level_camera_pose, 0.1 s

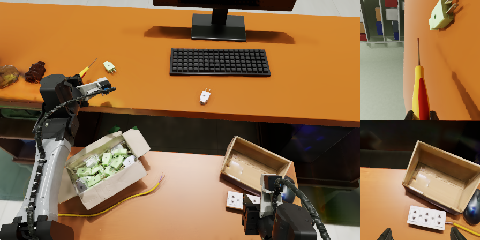R 199 620 98, 0 68 73, 100 0 0, 57. L -324 620 465, -14 38 92, 10 92 -37, 17. Camera 850, 1 89 46, 100 -1 0
R550655275500568573600500500057 L419655366486538592510592463017

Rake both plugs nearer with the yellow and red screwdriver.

R550655275500568573600500500058 L419660368483538591507593463000
